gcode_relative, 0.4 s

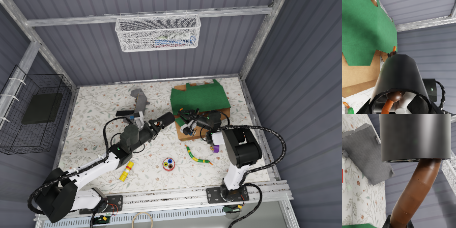R 385 -106 159, 48 88 -1, 26 -14 96, 14. L 306 -8 204, 62 -75 -23, -1 -30 95, 57. Camera -87 -37 962, 51 -2 -86, -7 -100 -1

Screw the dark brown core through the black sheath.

T1 G91 G1 X-2.8 Y1.6 Z0.8 A-0.1 B0.8 C-0.7 S0.0
T2 G91 G1 X2.7 Y-3.0 Z0.6 A9.5 B-12.9 C-4.7 S16.6
